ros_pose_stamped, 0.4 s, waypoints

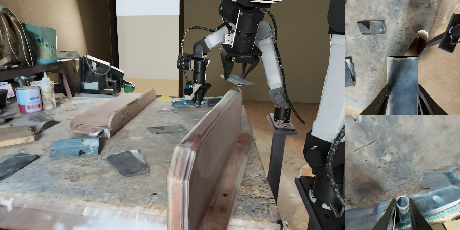R 356 -358 64, 5 -8 -100, 94 -32 7, 24. L 203 4 241, 13 -38 -91, -92 -39 2, 50. Camera 220 812 354, 20 -94 -29, -98 -21 0
right_pose: {position: {x: 0.3561, y: -0.3583, z: 0.0645}, orientation: {x: 0.813, y: 0.581, z: -0.004, w: 0.048}}
right_gripper: {position: 0.0239}
left_pose: {position: {x: 0.2027, y: 0.0039, z: 0.2414}, orientation: {x: 0.816, y: -0.540, z: 0.165, w: 0.124}}
left_gripper: {position: 0.0505}

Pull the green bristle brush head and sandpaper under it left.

right_pose: {position: {x: 0.3490, y: -0.3210, z: 0.0635}, orientation: {x: 0.796, y: 0.604, z: -0.001, w: -0.031}}
right_gripper: {position: 0.0104}
left_pose: {position: {x: 0.2028, y: -0.0408, z: 0.2375}, orientation: {x: 0.810, y: -0.542, z: 0.185, w: 0.123}}
left_gripper: {position: 0.0398}
